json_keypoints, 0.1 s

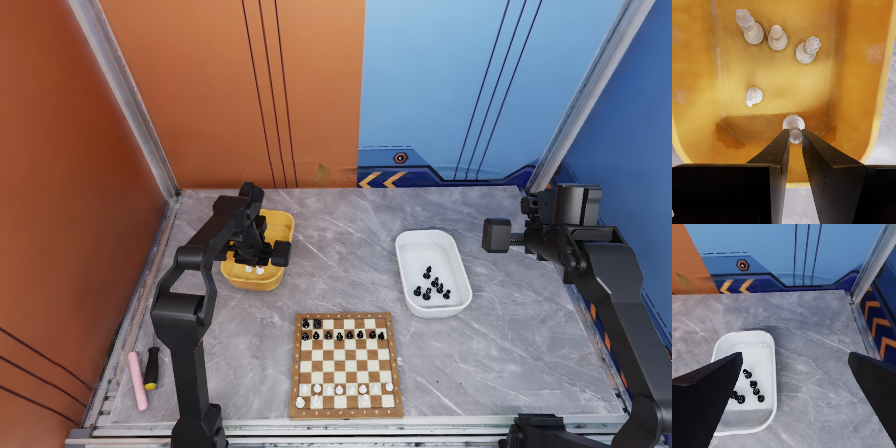R 352 -307 298, 78 0 -62, -1 -100 -1, 86. L 418 257 75, 13 -2 -99, -12 -99 1, 8. Camera -128 55 878, 65 0 -76, 0 -100 0
{"right": {"points": [257.8, -307.0, 372.7, 352.2, -254.1, 298.5, 351.0, -360.1, 297.2]}, "left": {"points": [403.1, 259.2, 193.6, 416.5, 243.0, 74.6, 419.7, 270.5, 74.5]}}

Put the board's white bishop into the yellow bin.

{"right": {"points": [257.9, -307.2, 372.8, 352.1, -254.1, 298.5, 351.1, -360.1, 297.1]}, "left": {"points": [404.8, 260.3, 161.9, 418.5, 246.3, 43.0, 421.2, 269.6, 42.9]}}
